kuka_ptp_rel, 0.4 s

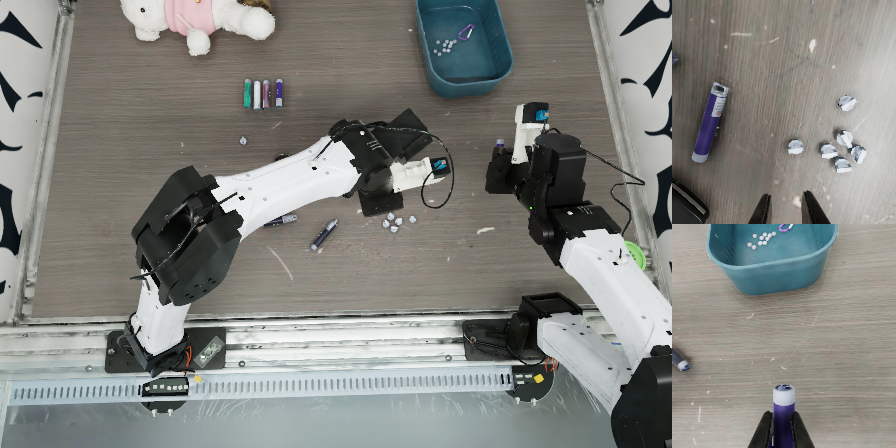R joints 5 59 26 -8 0 7, 307 -279 99, 75 6 -66, 0 -100 -10, 12. L joints -56 118 93 -48 1 25, 255 -75 63, 14 -24 -96, -98 -18 -10, 21. Camera -44 26 861, 29 -2 -96, -3 -100 1

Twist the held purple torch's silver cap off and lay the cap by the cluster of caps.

R: PTP_REL {A1 11.03, A2 16.08, A3 4.69, A4 16.68, A5 -4.65, A6 28.24}
R: GRIP(0.0)
L: PTP_REL {A1 0.96, A2 -18.74, A3 -42.21, A4 46.09, A5 -19.21, A6 -6.40}
L: GRIP(19.5)
